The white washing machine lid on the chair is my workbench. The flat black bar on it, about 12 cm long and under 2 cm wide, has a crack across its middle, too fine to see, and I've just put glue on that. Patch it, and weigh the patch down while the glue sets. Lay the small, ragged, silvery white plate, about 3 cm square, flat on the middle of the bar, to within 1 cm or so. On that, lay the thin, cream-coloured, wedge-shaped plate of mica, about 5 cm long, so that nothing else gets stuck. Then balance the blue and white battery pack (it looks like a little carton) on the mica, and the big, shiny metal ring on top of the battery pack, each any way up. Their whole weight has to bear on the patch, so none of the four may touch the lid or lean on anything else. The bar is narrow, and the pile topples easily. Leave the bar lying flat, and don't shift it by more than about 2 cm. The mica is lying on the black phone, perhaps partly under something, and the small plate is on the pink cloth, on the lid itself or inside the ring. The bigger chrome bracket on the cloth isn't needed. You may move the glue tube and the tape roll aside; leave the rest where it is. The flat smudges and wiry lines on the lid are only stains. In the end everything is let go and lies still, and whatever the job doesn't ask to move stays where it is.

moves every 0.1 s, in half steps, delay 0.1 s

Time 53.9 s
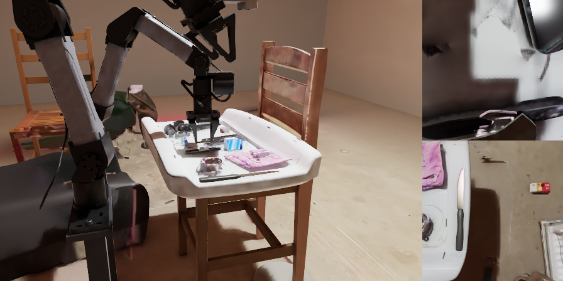C516 R506504421544589512527499404092 L490575512500600501599500515047

L502526496
L500528498
L498532500
L496532500500498506500
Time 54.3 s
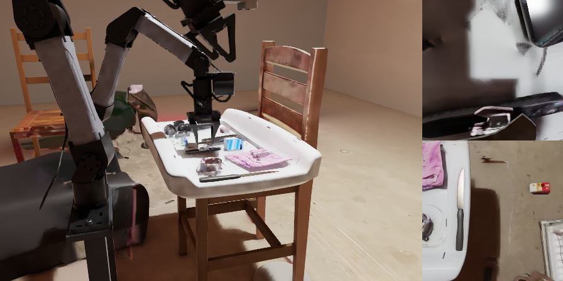C516 R506504421544589512527499404092 L491576512501600501599498515047

L496530500502498506500
L494528500502498506500
L494528502502500508500
L494526502500500508500
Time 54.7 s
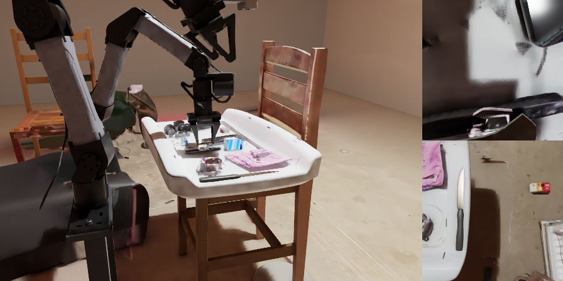C516 R506504421544589512527499404092 L491576511502600501599498515047

L494526502500500508500
L496522502500500506500
L498514502
L498506502
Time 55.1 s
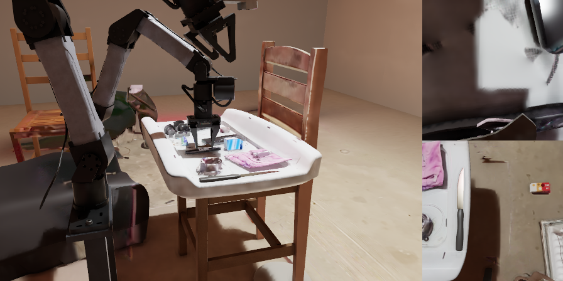C516 R506504421544589512527499404092 L490579511499600502599501515047

hold
hold
hold
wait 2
L500500500500500500533
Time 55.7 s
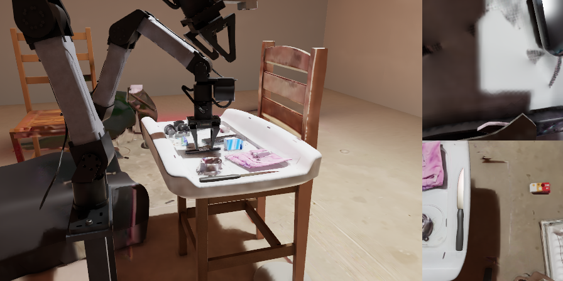C516 R506504421544589512527499404092 L490579511499600502599501515047

L500500500500500500533
L500500500500500500519
hold
hold
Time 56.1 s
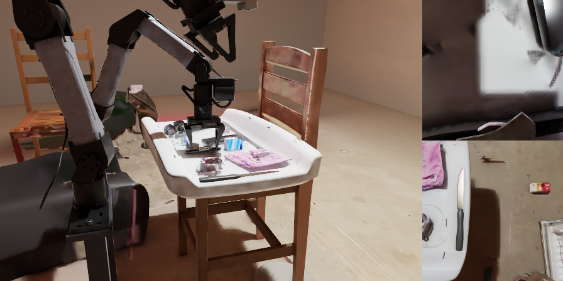C516 R506504421544589512527499404092 L490580511499600502599501515079

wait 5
L500480500
L500460500
L500432500
L502404500
L512408502502510498500
L514422506502520498500
